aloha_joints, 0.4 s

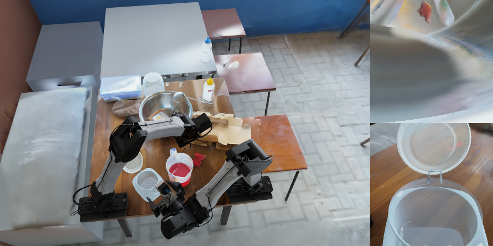R joints 117 102 54 -12 70 58, -14 71 130, 77 57 -30, 60 -80 1, 95. L joints -64 123 94 -52 -22 -86, 251 -63 59, 41 3 -91, 36 -92 14, 8. Camera -376 18 1111, 56 -7 -83, -12 -99 0
[-1.123, 2.139, 1.638, -0.905, -0.391, -1.500, 0.08, 2.038, 1.775, 0.934, -0.217, 1.228, 1.021, 1.00]

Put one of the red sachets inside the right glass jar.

[-1.182, 2.103, 1.813, -1.128, -0.410, -1.581, 0.03, 2.038, 1.775, 0.934, -0.218, 1.228, 1.021, 1.00]
